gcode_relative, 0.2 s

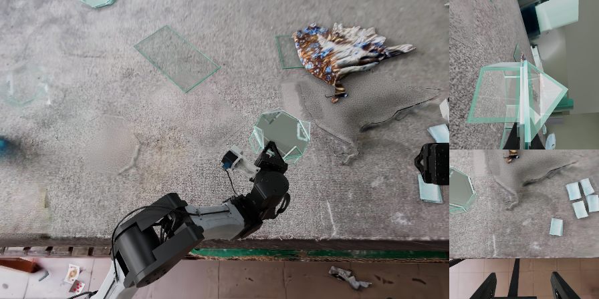R 271 -350 311, 47 -1 -89, 1 -100 2, 59. L 410 -72 114, 97 -15 -17, 12 -30 95, 7. Camera 5 2 867, 47 5 -88, 2 -100 -5

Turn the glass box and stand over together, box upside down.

T1 G91 G1 X0.0 Y0.0 Z0.0 A0.0 B0.0 C0.0 S60.3
T2 G91 G1 X4.6 Y19.4 Z-14.4 A-3.0 B0.6 C0.3 S0.0
